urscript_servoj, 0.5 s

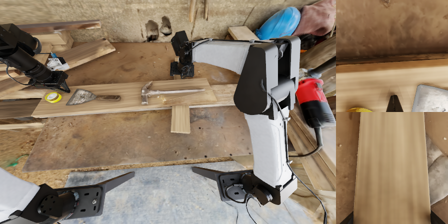R joints 22 142 118 -39 15 26, 558 -134 29, 50 -8 -86, -14 -99 1, 80. L joints 15 127 106 -66 1 17, 428 424 69, 6 1 -100, -3 -100 -1, 0. Camera 103 -7 451, 44 -7 -90, -8 -100 4
servoj([0.3781, 2.4854, 2.0569, -0.6761, 0.2651, 0.4485]) # right
rq_move(39) # right
servoj([0.2665, 2.2121, 1.8509, -1.1533, 0.0113, 0.2933]) # left
rq_move(255) # left

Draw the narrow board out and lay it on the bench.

servoj([0.2910, 2.4058, 1.9553, -0.6588, 0.2937, 0.2936]) # right
rq_move(150) # right
servoj([0.2708, 2.2654, 1.8254, -1.1406, 0.0048, 0.2979]) # left
